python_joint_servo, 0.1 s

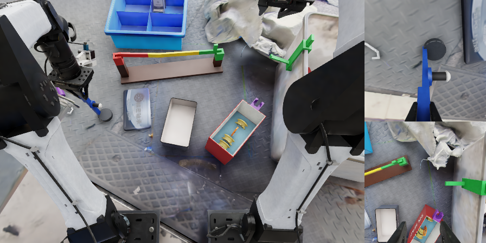R joints -3 121 137 -86 4 9, 456 -200 349, 33 -7 -94, -21 -98 0, 40. L joints 18 130 103 -74 -6 29, 364 306 140, -20 4 -98, -20 -98 0, 14. Camera 56 4 659, 39 0 -92, -1 -100 0
right.servo_j([-0.053, 2.116, 2.386, -1.506, 0.061, 0.149])
right.gripper.move(0.040)
left.servo_j([0.321, 2.261, 1.798, -1.295, -0.100, 0.512])
left.gripper.move(0.014)

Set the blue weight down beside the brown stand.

left.servo_j([0.304, 2.204, 1.845, -1.403, -0.088, 0.470])
left.gripper.move(0.000)
